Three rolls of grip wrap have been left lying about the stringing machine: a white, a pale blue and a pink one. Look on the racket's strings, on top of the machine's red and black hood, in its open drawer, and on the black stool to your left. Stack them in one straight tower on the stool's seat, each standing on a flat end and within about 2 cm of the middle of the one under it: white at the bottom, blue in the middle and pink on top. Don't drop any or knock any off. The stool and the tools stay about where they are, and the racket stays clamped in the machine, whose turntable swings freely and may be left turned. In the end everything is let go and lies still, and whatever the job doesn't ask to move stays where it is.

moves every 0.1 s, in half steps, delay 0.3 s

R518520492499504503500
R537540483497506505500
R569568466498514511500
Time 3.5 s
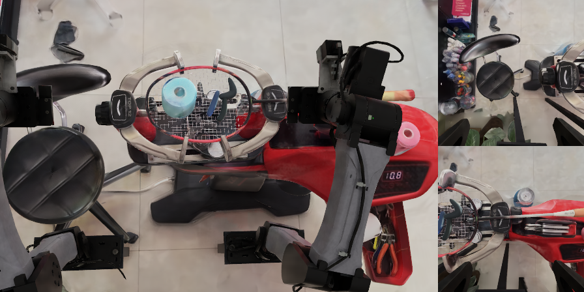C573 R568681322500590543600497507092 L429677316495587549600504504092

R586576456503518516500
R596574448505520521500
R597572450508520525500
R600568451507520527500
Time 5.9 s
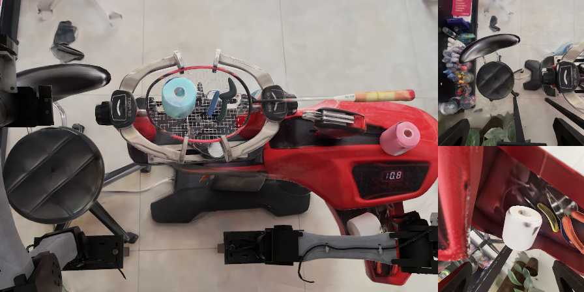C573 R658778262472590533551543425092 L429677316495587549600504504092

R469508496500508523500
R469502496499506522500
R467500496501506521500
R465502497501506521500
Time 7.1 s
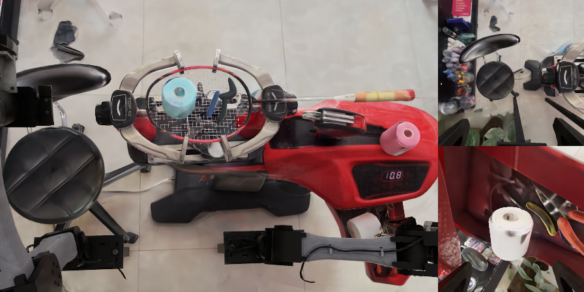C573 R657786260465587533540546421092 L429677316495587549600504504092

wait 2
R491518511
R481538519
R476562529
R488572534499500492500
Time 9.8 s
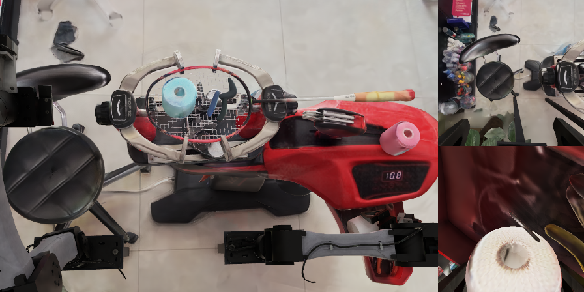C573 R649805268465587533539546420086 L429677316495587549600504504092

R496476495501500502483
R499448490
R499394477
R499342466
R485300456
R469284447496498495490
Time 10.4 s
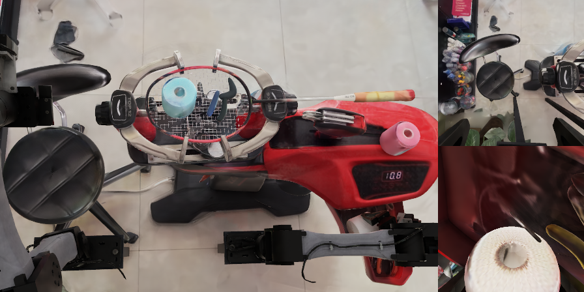C573 R648805268464587534539547421080 L429677316495587549600504504092

R425298464495498497490
R392326486492498503490
R371346512491498503490
R374356526487502500490
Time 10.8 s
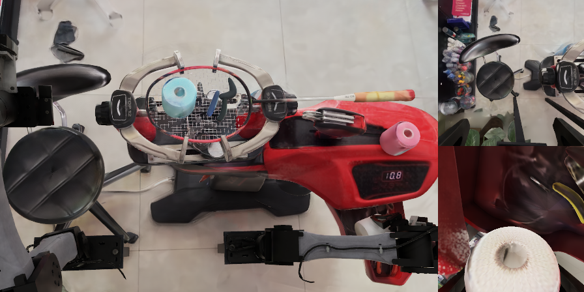C573 R645781264465587536537548420080 L429677316495587549600504504092

R379358541487504498490
R382362551489508498490
R379366554491510499490
R371370556494514502490
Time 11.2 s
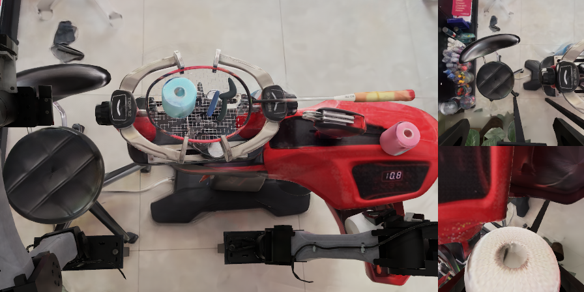C573 R626759267464587535535547419080 L429677316495587549600504504092

R367372562500514506490
R363374568503516509490
R358378567505516515490 L525502487499500496500
R354380567506516519490 L549504477499500492500
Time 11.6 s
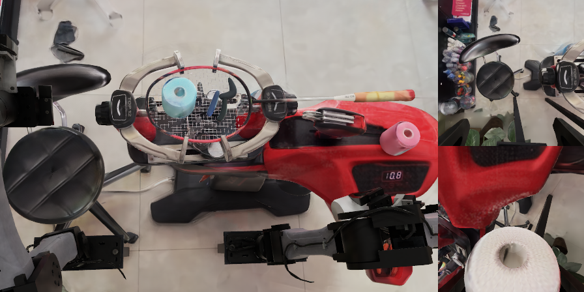C573 R609740276468589532536542417080 L429677316495587549600504504092

R350382563508516523490 L596508453497500480500
R347384560508516525490 L624506430496498470500
R349384558508516529490 L642500414495494455500
R353380558510516528490 L646500406489490443500
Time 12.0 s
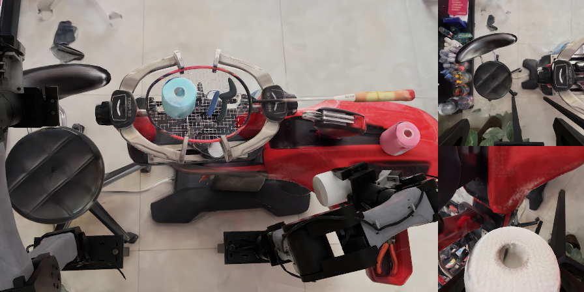C573 R590723288468588536533546417080 L434678316498588548600501502092

R354382554510516535490 L649500403484490429500
R350386549507514540490 L655498403479492420500
R343396536503512546490 L658496406479492419500
R339402529500508551490 L661488416482492415500
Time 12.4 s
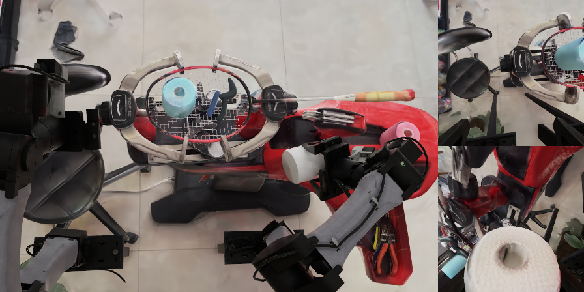C573 R566707299457582538528552419080 L456677305516586549599483498092

R338420509497504554490 L661486428485490418500
R341434497495502554490 L661484439488486422500
R360458480495500548490 L645482459491482429500
R377480468493500542490 L629480482493476437500
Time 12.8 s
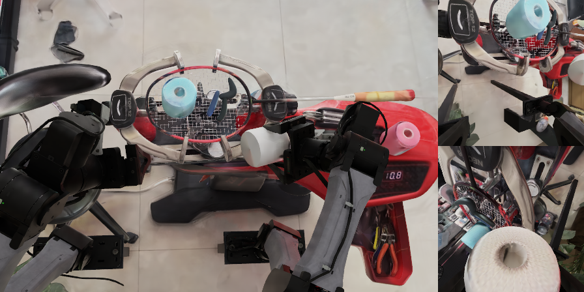C573 R540694304439572533519553417080 L480680288546580538587451497092

R416486478500506530490 L594474510497474446500
R444480490507508521490 L571470522500476456500
R473472507513512514490 L542464524503480465500
R488472515516510509490 L525464519504486475500
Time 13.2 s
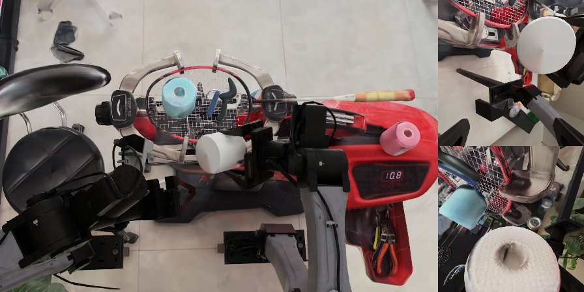C573 R517692298424561522513547413080 L501684275566569530572431500092

R497476516518508504490 L515470514505492484500
R498478511518504502490 L510476509506494487500
R499480509520502502490 L509480508505496490500
R501480508519502500490 L507482508505496490500
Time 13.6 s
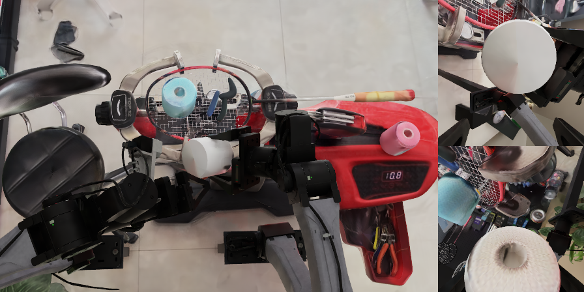C573 R512691296421557522507545411080 L507683277571562535564423507092

R502484506517502501490 L506486504504498492500
R502488506512502498490 L503490503503498495500
R502496506506502498490 L500494500
R502502506
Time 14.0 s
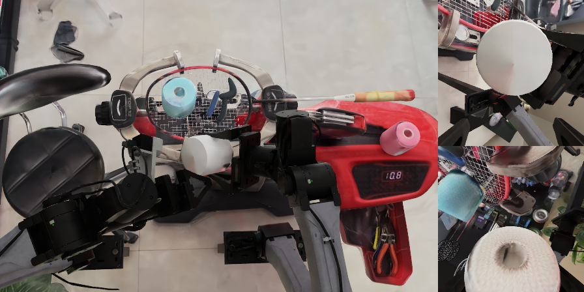C573 R512690297420555525506549413080 L508681278572559537561421507092

R501502504
hold
hold
hold
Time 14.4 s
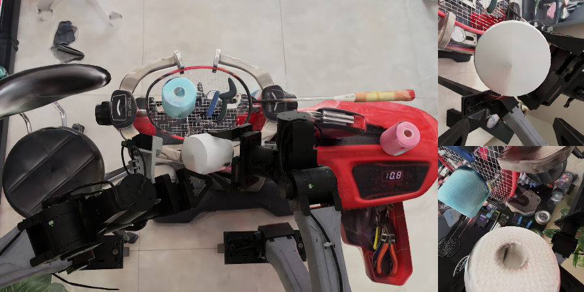C573 R512689297420554528506552415080 L508680279573557538559420506092

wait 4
L513514514
L529526528
L536530551
L540524567
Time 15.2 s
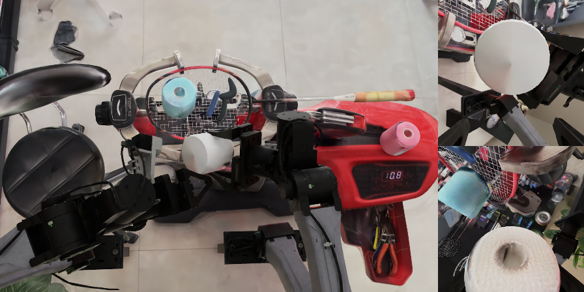C573 R512689298421554528506552415080 L508680279573557538559420506092

L531514572503506497500
L524502566504512494500
L515490550506514494500
L513486538506516494500
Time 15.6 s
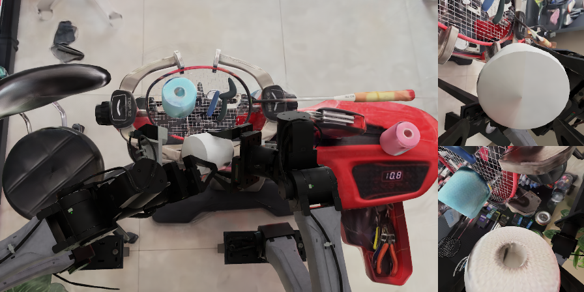C573 R512689298421554528506552415080 L512685287569559541561421511092

L513484519504514494500
L510484509505512496500
L510482503503508497500
L508482504503508497500
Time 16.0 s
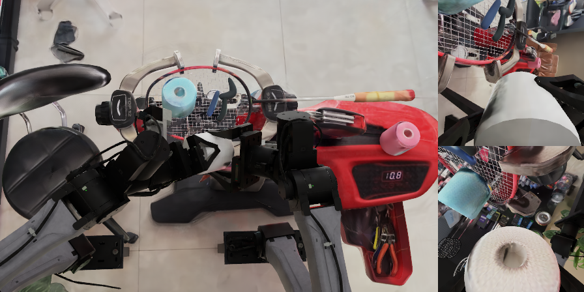C573 R512689298421554528505552415080 L513688296570559540560421510092

L508482504503508497500
L508482504503508497500
L507482502503506497500
L506484500503504497500
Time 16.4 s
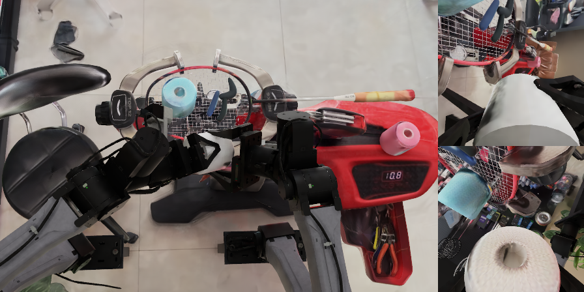C573 R512689298421554528505552415080 L513688296571559539560421509092

L504488499
L502494499
hold
hold
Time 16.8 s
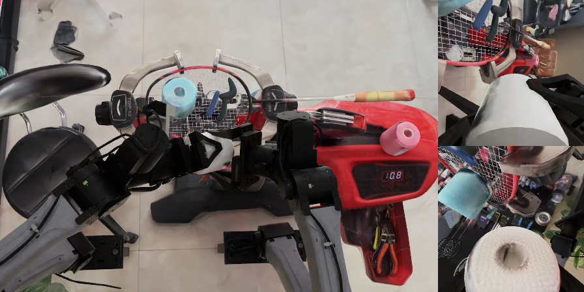C573 R512689298421554528505552415080 L514686296573558537560420507092

hold
L501498502500500500471
L501500502500500500471
L501500502500500500484
L503496501502500499487
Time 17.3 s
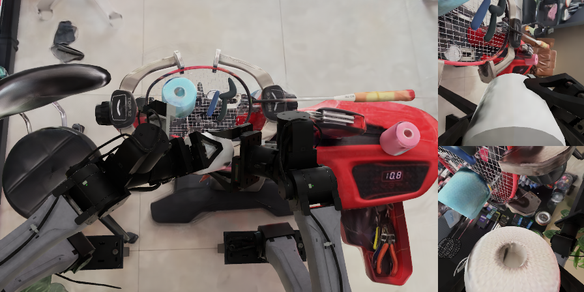C573 R512689298421554528505552415080 L514686296573557537560420507086

L503496501502500499487
L503496501502500499487
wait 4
L501496502
L501496502
L499496503
L499496504
R502500499500500500514 L501496502
R499500498500500500512 L501496502
R499500498500500500511
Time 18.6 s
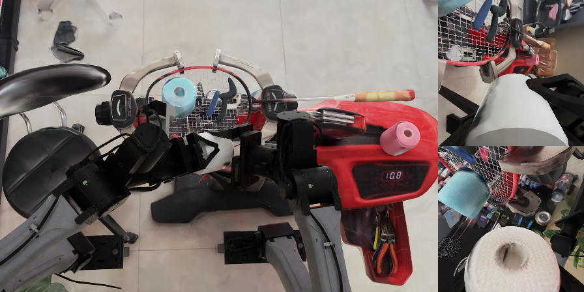C573 R512689298421554528505552415080 L513686296573558537560420507077

L497504499
L497506497
L497508497
R508496499 L475494489
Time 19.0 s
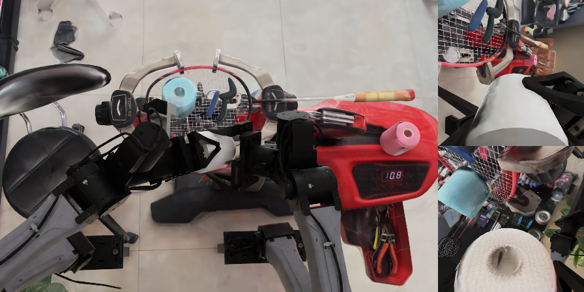C573 R512689297420554528505552415091 L514685297573557538559420506077

R513492495 L454480477
R530480490 L417498461492496509490
R545470485 L385518446487492519490
R558458478 L358560436479488530490
R559456469 L345602428468488543490
R561480481508496491500 L339644430458490550490
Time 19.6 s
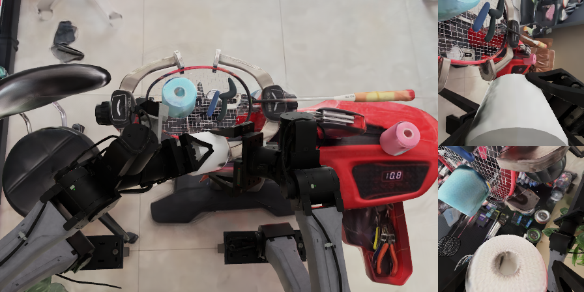C573 R514687297420554528505552415091 L508682295573556539559419505077

R563504493516496484500 L340674428449492555490
R585534513525498473500 L350686431445496555490
R610550537532502464500 L362682431445500550490
R634564552535504452500 L380682444446504546490
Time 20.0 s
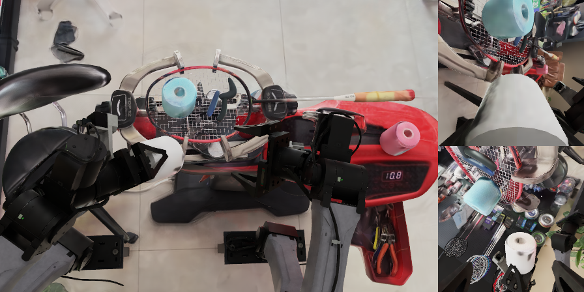C573 R525682297424555534502554416091 L485687292560565547567427516077

R645574554531502443500 L394680456446506541490
R658572550529502431500 L407678475450506538490
R672566552529502423500 L409674493456502538490
R681556542525502413500 L413668519469500538490
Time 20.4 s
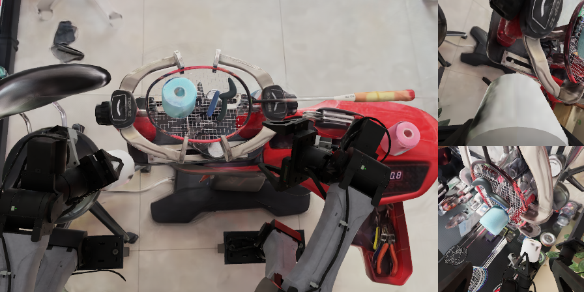C573 R541689303434560546505564423091 L462711291535585539579451536077

R689552535517504408500 L414664533477498539490
R696548524508502404500 L416664543483496537490
R704544517501504403500 L413662549487494536490
R710544509491502404500 L413662549490492533490
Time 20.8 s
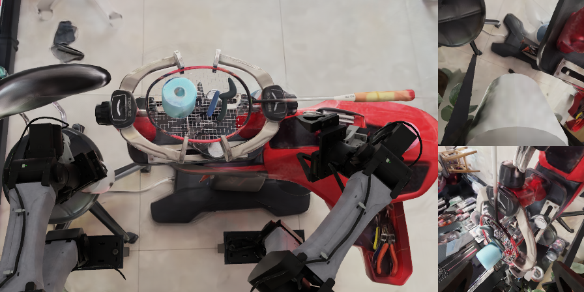C573 R565699311457570557523569431091 L449738293520596518585474545077

R714542508484502404500 L414662544491494530490
R714548508477500408500 L414658538494494527490
R716550509472500412500 L412654538496496527490
R713554512468500418500 L409650542503498520490
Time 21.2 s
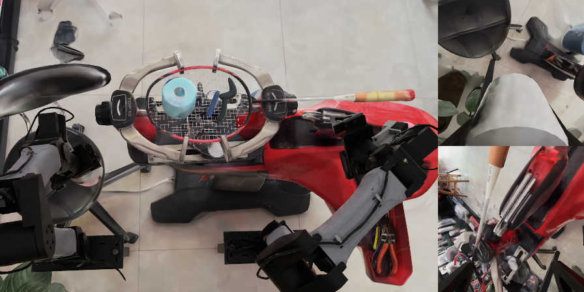C573 R591708314487581558547556432091 L438764303505599509587492549077

R712554515467502422500 L410650539505500515490
R692546517470502430500 L412652519503502508490
R677538516472504436500 L417656505499504504490
R639524510478504448500 L428650488496506501490
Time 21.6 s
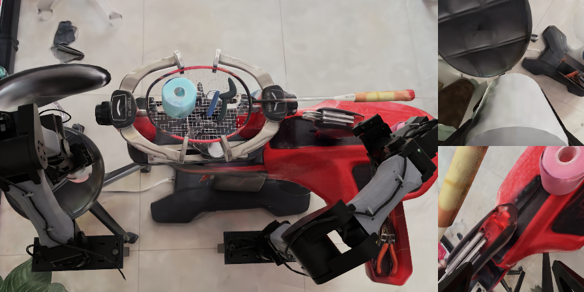C573 R616722315511588546563529428091 L425791311495600508586500551077

R608514506485506456500 L442646478494506500490
R578498501491506467500 L471624465490506497490
R563488498495506474500 L495606460487506494490
R551488495497506480500 L516580452485504492490
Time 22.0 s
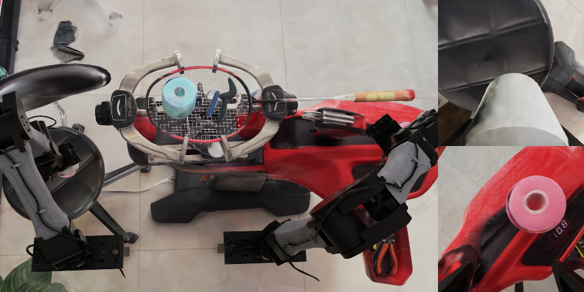C573 R635733318528590534568507427091 L410816317491599514585501552077

R545488495496506482500 L523566450484502491490
R542490494497506484500 L526552447484500491490
R540492493497506484500 L528546444482498491490
R535490497497506486500 L529534442482498489490
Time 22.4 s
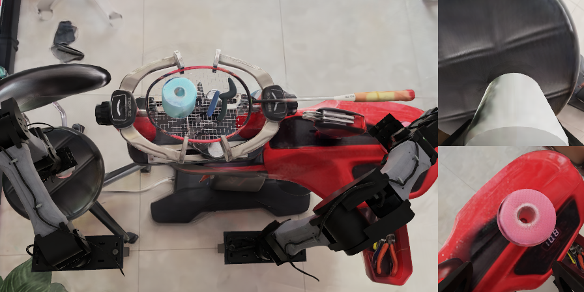C573 R639733318533588534569502428091 L404831319489598517587501549077

R527490497499504490500 L529526442482498489490
R518492498500504494500 L528520440482498489490
R509496497 L528520440482498489490
R503502495 L530520439482496489490
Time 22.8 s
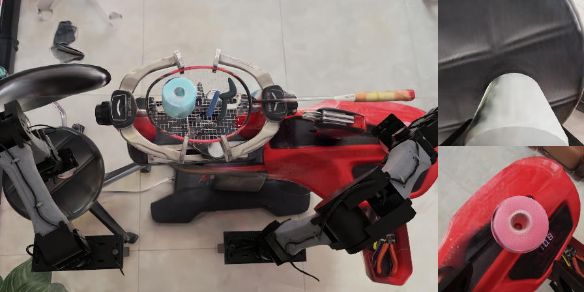C573 R642733318538587532568497427091 L404835320489598517587501549077

R499504496 L529520437482496489490
R497504499 L529518442482496489490
R496504499 L527514449484496491490
R496502499 L523512454485498492490
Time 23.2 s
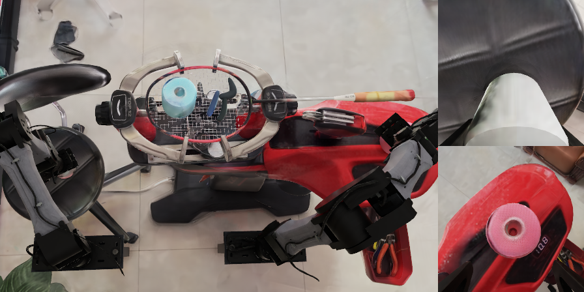C573 R644732318541586531567495426091 L404836319489598517588501548077

R496502499 L521512457487498492490
R496502499 L522512459487498492490
R496502499 L523512461487498492490
R496502499 L521512461487498492490
R496502499 L521510461487498492490
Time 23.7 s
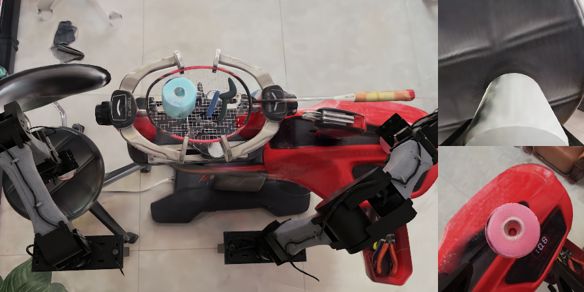C573 R644732318541586531567495426091 L404836318489598517587501549077

R496502499 L521512461487498492490
R496502499 L521510461487498492490
R496502499 L521510461487498492490
R496502499 L521510463487498494490
R496502499 L521512463487498494490
R496502499 L521510463487498494490
L521510463487498492490
R497502499 L521510463487498492490
R497502499 L521510463487498494490
L521510463487500494490
L521510463487500494490
L513506483494500496517
L503502503500498500517
L505494503500498500513
L500480506
L501450504
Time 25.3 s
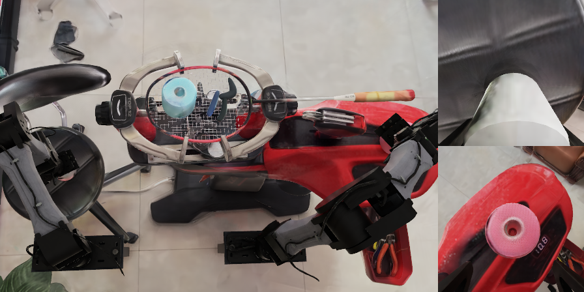C573 R644732318541586531567495426091 L404837317490598516587501549086

L500422506
L498368518508500504500
L490328539515502506500
L503308552517510507500
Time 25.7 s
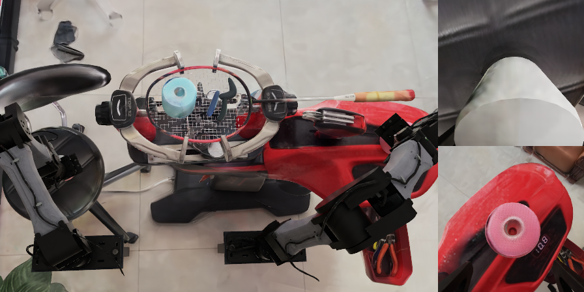C573 R644732318540586531567495426091 L407836312492599512587501549092

L522312552516516505500
L548322543511526502500
L566328533508532499500
L569326523508538497500
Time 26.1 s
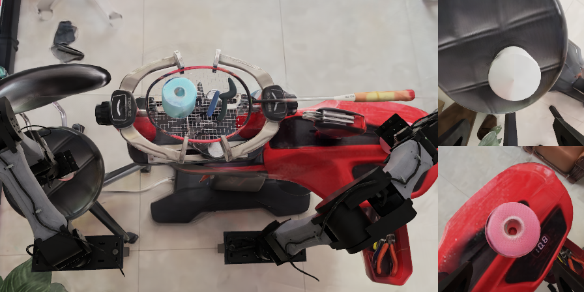C573 R644732318540586531567495426091 L408813312490598515588501548092

L567324517508542497500
L566324503506546498500
L568326489503550497500
L569330474503552495500
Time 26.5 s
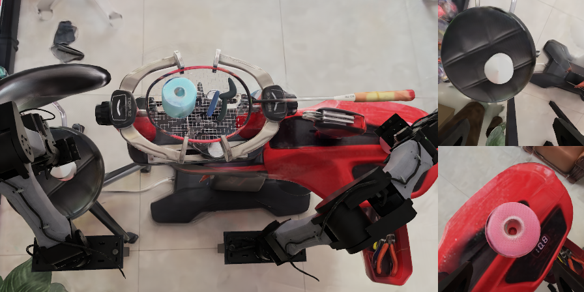C573 R644732318540586531567495426091 L415787317490597522594501535092

L570332464501554496500
L574330464501558496500
L577322472505560496500
L588322474507560496500
